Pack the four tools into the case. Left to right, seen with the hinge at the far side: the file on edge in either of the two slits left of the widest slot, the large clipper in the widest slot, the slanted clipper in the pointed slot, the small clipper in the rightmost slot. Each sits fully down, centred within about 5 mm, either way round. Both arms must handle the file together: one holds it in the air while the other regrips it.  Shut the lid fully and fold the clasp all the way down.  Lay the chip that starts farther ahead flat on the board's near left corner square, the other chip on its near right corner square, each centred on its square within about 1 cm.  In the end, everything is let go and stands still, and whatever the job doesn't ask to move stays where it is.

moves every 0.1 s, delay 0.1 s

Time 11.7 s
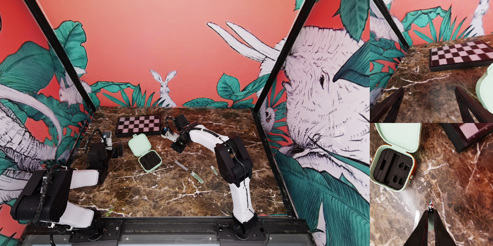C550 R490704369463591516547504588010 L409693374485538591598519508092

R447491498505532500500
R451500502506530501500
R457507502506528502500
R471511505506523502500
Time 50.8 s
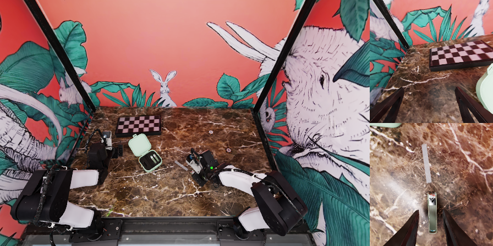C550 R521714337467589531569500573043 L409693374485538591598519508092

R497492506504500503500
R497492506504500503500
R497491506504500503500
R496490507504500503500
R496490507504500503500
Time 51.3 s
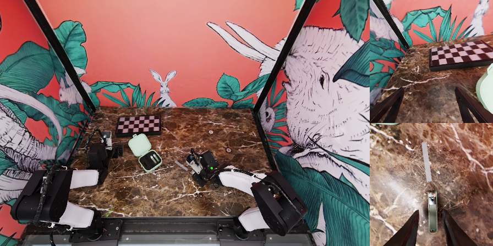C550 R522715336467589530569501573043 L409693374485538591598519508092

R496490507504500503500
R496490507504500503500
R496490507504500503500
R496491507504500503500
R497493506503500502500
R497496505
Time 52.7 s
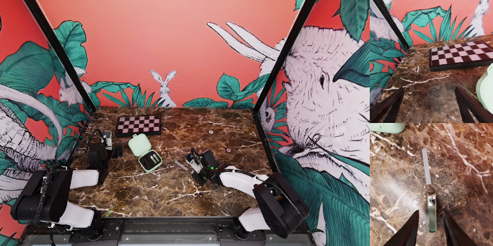C550 R521713337466588533569500573043 L409693374485538591598519508092

R498498502
R499498502
R499498502
R499498502
R499498502
R499498502
R499498502
R500501501499500500500
R502503500498501499500
R502506499497501499500
R503509499497502498500
R503511499497501498500
R503512499497501499500
R502510499
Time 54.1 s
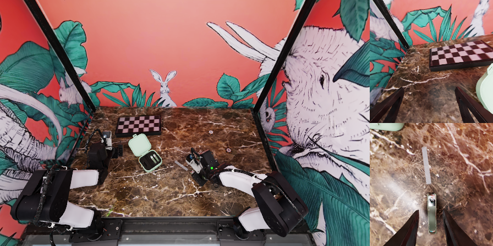C550 R521714337466588532569500573043 L409693374485538591598519508092

R502508499
R503508498
R503508497497501499500
R503509496497501499500
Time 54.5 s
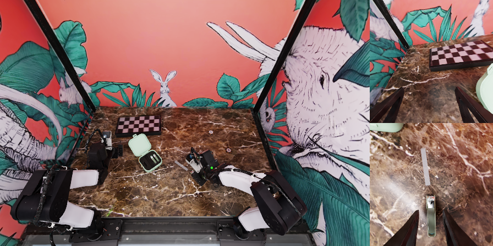C550 R521714338466588533569500572043 L409693374485538591598519508092

R503508496497501499500
R503508496497501499500
R503508495497501499500
R503509495497501499500
R503508495497501499500
R503509495497501499500
R504509495497501498500
R504509495497501498500
R504509494497501498500
R504509495497501498500
R504509495496501498500
R504509495497501498500
R504509494497501498500
R504509494496501498500
R504509495496501498500
R504509495497501498500
R504509495497501498500
R504509495497501498500
R504509495497501498500
R504509495497501498500
R504508495497501499500
R503506496
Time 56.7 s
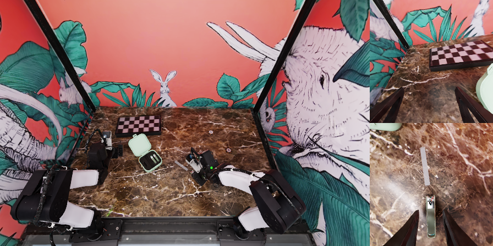C550 R521715338466588532569500572043 L409693374485538591598519508092

R502503497
R502504498498501499500
R502507497497501499500
R502507497497501499500
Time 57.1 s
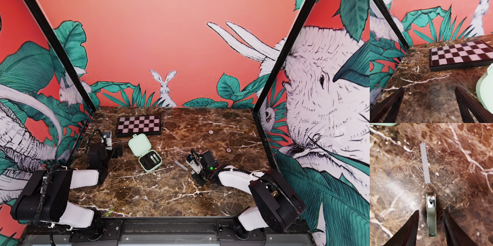C550 R522716337467589531569500572043 L409693374485538591598519508092

R502504498
R501501499
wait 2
R501501499499501500495
R501501499499501500495
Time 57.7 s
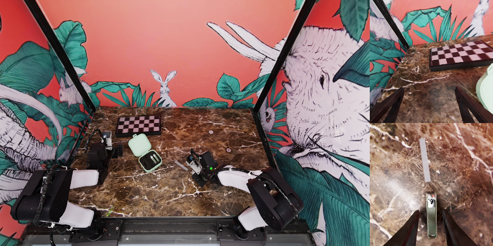C550 R522717337468590530569501572042 L409693374485538591598519508092

R501501499499501500490
R501501499499501500490
R501501499499501500490
R501501499499500500490
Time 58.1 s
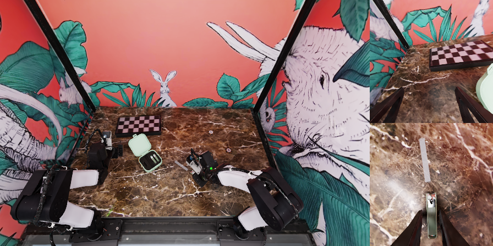C550 R522717337468590530569501572029 L409693374485538591598519508092

R501501499500500500490
R501501499500500500490
R501501499500500500490
R500500499500500500491
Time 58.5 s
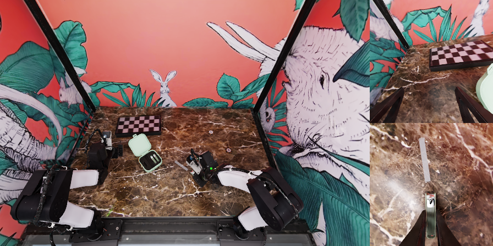C550 R522717337468590530570501572017 L409693374485538591598519508092

R500500499500500500495
R501500500500500500495
R501500500500500500495
R501500500500500500505
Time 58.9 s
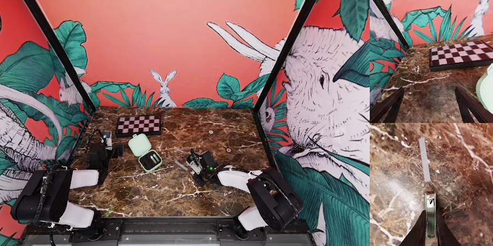C550 R522717337468590530570501572017 L409693374485538591598519508092

R500500500
hold
R500493499 L500492500
R500485500 L499485500
R496474501 L487483501493496497500
R489464505 L475484504488493495500
R472457515502501501500 L462492505481490491500
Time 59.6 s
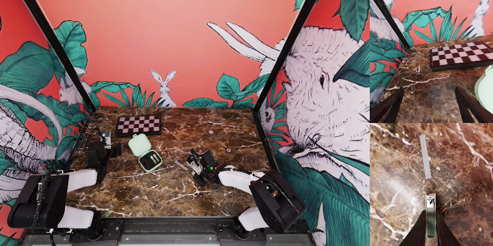C550 R522715336469591528570502572017 L407689374483540590598519510092

R460457518501502500500 L458507500474488488500
R448466519500503499500 L475518494477493490500
R444478520498505498500 L492522490482497492500
R442490520498506498500 L503525487487500495500
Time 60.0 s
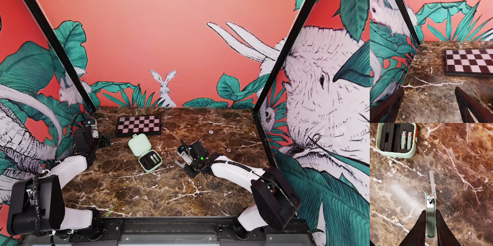C550 R508703343467589531570501572017 L393683378476553581597514520092

R441495522499507498500 L504518491492501496500
R439495524500508499500 L503510496495500497500
R438495525501507499500 L503507498497500498500
R437496525501507500500 L502506499497500498500
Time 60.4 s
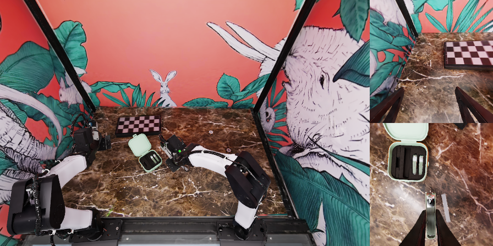C550 R488703349470591529572502569017 L394687375478559577597513518092

R438498524501507500500 L501505499
R444501521501506500500 L501504499
R450504518501506499500 L501503500
R463508511501504499500 L501503500
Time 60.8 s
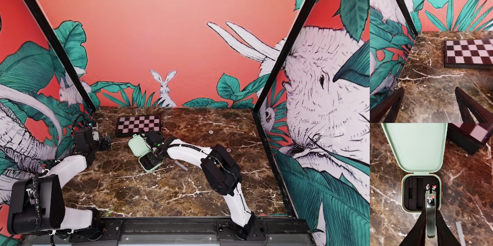C550 R467704358470590531576502565017 L394688375478560577597513518092

R473512505501503498500 L501503500
R486512498501502498500 L501502501
R490510497 L501502501
R492506497 L501502501
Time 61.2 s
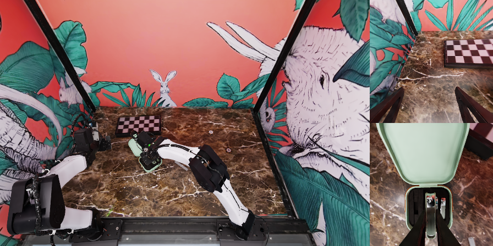C550 R460709359472591531578502563017 L394688375478560577597513518092

R491506498 L501502501
R492506499 L501502501
R494506499 L501501501
R495504498
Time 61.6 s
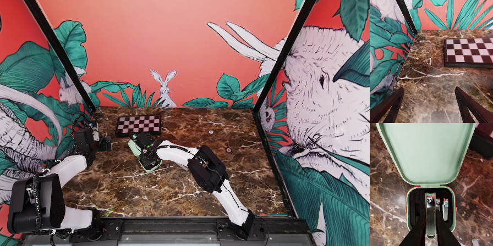C550 R459710359472591532578502562017 L394689375478561576598512518092

R496503498 L501498501
R495503498
R496503498
R495503498
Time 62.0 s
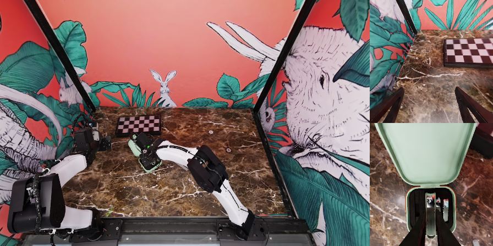C550 R459710359472590532578502562017 L394689375478562576598512518092

R496503499
R495503498
R496503498
R496503499
R496503498
R495503498
R495502499
R496502498
R495502498
R496503499
R496502499
R496502499
R495503498
R496503498
R496502499
R496502498
R496502498
R495502498
R495504500501500501500
R494505501500500502500
R494507500
R495509499
R496508499
R496507499
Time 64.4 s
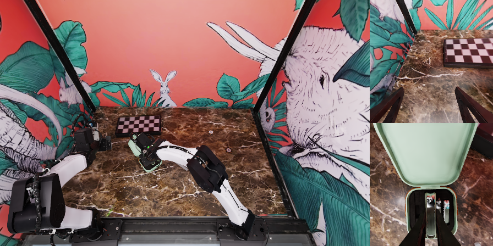C550 R458711359472590533579502562017 L394689375479562576598512518092

R496505500
R496504499
R496504499
R496504499
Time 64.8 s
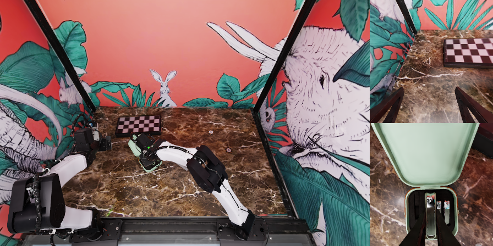C550 R458711359472590533579502562017 L394689375479562576598512518092

R497504499
R497504499
R497504499
R496503500
R496503500
R496503500
R496502500
R496501500
R496501500
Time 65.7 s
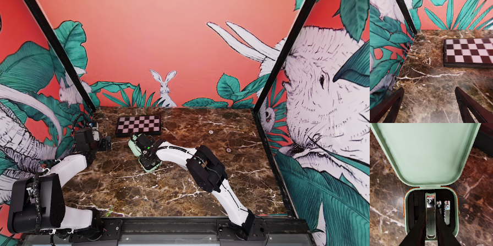C550 R458712359472590533579502562017 L394689375479562576598512518092

R496501500
R496500500
R497500500
R497498499
R497498500
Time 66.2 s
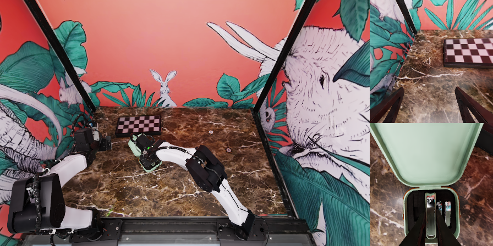C550 R458713359472590533579502562017 L394689375479562576598512518092

R497498499
R497498499
R497498499
R498498499
R498498499
R498499498499499500500
R498500497
R498501495498498500500
R498501495497498500500
R499501495
R499500496
R500499497
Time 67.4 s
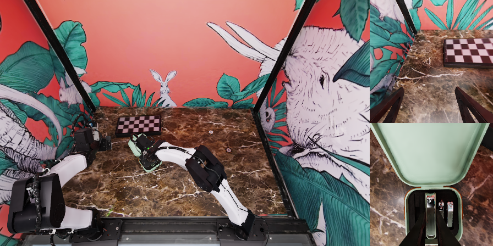C550 R458714359471591531578504562017 L394689375479562576598512518092

R500498498
R500498498
R500498498
R500498498
R500498498
R500498498
R500498499
R499497500
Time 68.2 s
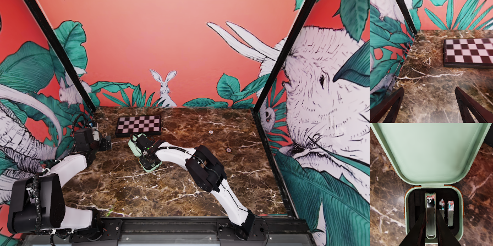C550 R458714358471591530578504562017 L394689375479562576598512518092

R498497500
R498497501
R498497501
R498497501
R498497501
R498498501
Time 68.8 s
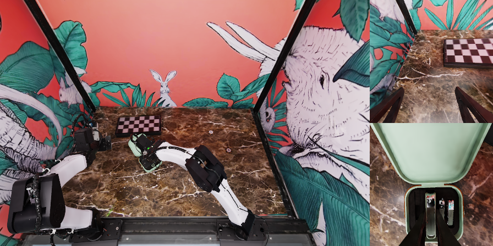C550 R458714358471591529578504563017 L394689375479562576598512518092

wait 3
R499501502501500500500
R497501504502500501500
R497503504
R497504504
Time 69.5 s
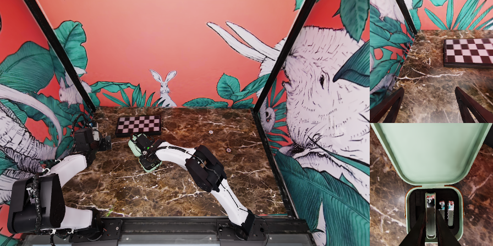C550 R458714358471591529578504563017 L394689375479562576598512518092

R498504504502500500500
R499506503
R499506502
R499506502501500499500
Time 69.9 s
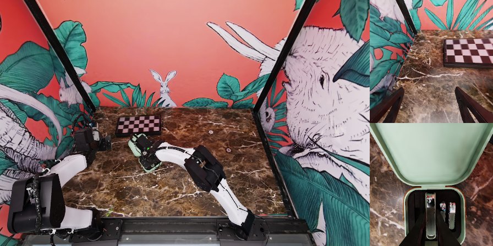C550 R457715358471591529578504563017 L394689375479562576598512518092

R500508501
R501510500
R503512499
R503514499500500497500
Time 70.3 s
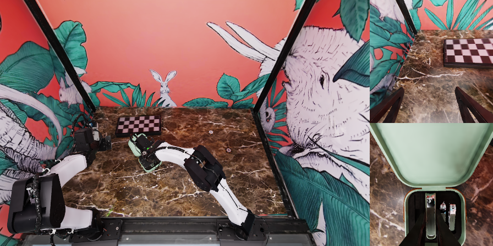C550 R457715359471591530578505563017 L394689375479562576598512518092

R504516498499500497500
R505518498499500496500
R500500500500500500500
hold
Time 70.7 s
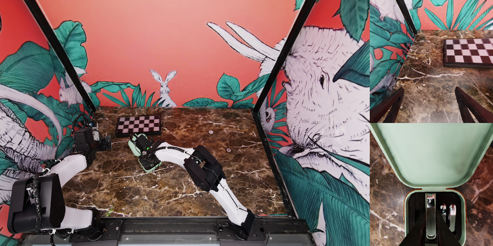C550 R456715359470591530578505563017 L394689375479562576598512518092

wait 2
R501498501
R500495501501500500500
R501495500500501500500
R502495499
R502494499
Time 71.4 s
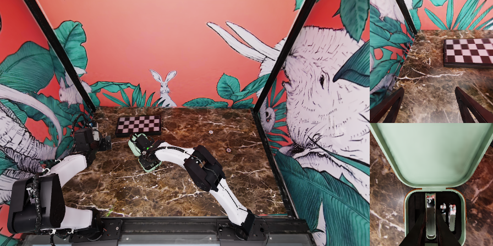C550 R457715359471591530578505563017 L394689375479562576598512518092

R502495500
R502495500
R502495500
R502495500
R502495500
R502495500
R502495500
R501495499
R501495499
R501495499
R501495499
R501495499
R501495499
R500496500
R499496501
R499498501
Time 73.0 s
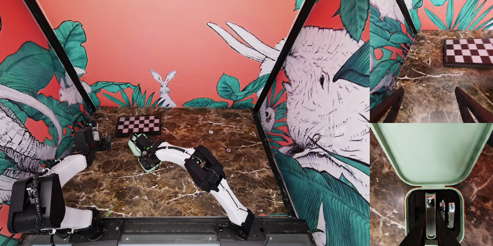C550 R457714358471591530578505562017 L394689375479562576598512518092

R499498501
R499498501
R499498501
R499499501
R499498501
R498498501
R498498501
R498498501
R499500501
R500502500500500500500
R501504499
R500506500499500499500
R500507500
R500508500
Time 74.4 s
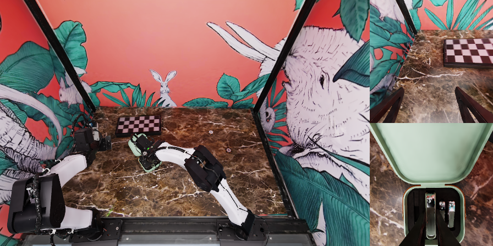C550 R458715358472591529578504562017 L394689375479562576598512518092

R500510500
R501512500499500498500
R501514499
R502516499498500497500
R502518499498500497500
R502521498498500497500
R502521498498500497500
R502521498498500497500
R502520498498500497500
R502521498498500497500
R502520498498500497500
R502520498498500497500
R502520498498500497500
R502520498498500497500
R502520498498500497500
R500500500500500500500
R500500500
R501500499
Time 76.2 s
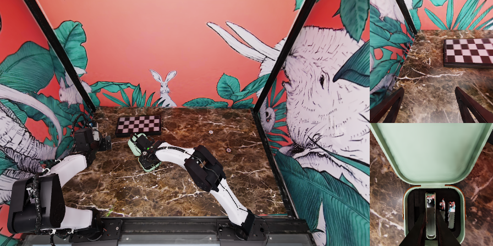C550 R457715358471591530578505562017 L394689375479562576598512518092

hold
R501500499500500499514
hold
hold
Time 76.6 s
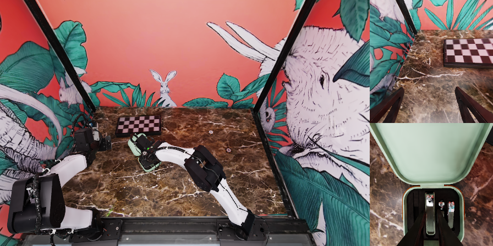C550 R457715359471591530578505562025 L394689375479562576598512518092

R501500498499500499491
R502500498499500499495
R502500499499500499495
R503500499
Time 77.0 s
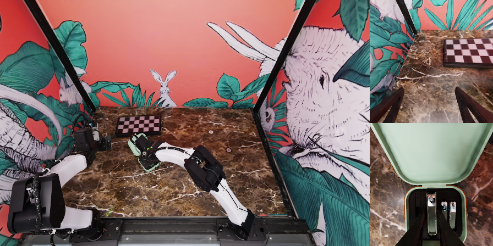C550 R457715358471591530578505562023 L394689375479562576598512518092

R503500499
R503500499
R503500499
R503500499
R503500499
R503500499
R503500499
R503500499
R503500499
R502500499
R502500500
hold
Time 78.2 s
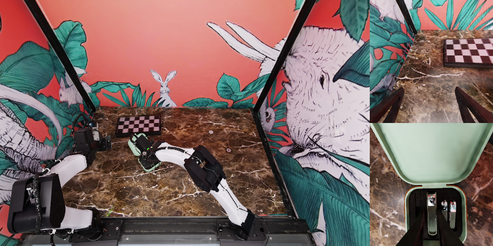C550 R457715358471591530578505562022 L394689375479562576598512518092

hold
hold
hold
R500495501501500501500
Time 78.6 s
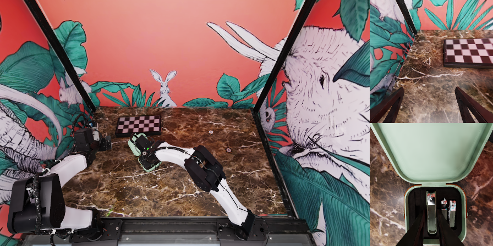C550 R457715358471591529578505562022 L394689375479562576598512518092

R498490501502500502500
R497482502503500504500
R496474504504500505500
R500466503504499505500
R503458502504499505500
R518452499504496504504
